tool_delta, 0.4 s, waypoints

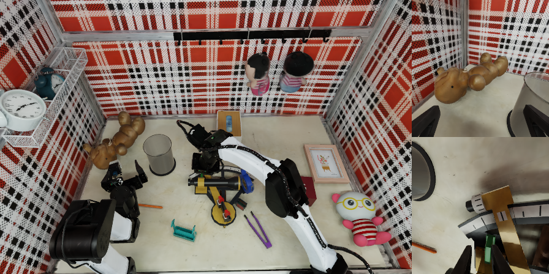R -30 815 501, -26 96 12, 97 26 -1, 24. L -312 745 477, -34 5 94, 94 -8 34, 93. Camera 898, -1 77 64, 100 1 0

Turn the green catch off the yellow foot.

R496506510498499501499
